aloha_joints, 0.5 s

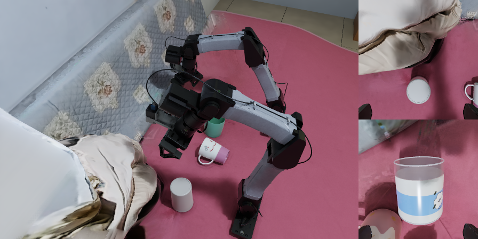R joints 10 121 107 -72 3 38, 422 -186 134, 8 -4 -100, -47 -88 0, 91. L joints 14 79 102 -86 6 11, 275 301 357, 46 1 -89, 2 -100 0, 92. Camera 31 801 1047, 27 -63 -73, -92 -40 0
[0.239, 1.374, 1.785, -1.509, 0.098, 0.194, 1.00, 0.177, 2.117, 1.871, -1.251, 0.060, 0.659, 0.99]

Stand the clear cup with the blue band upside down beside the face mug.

[0.239, 1.374, 1.785, -1.509, 0.098, 0.194, 1.00, 0.169, 2.159, 1.681, -1.036, 0.054, 0.636, 1.00]
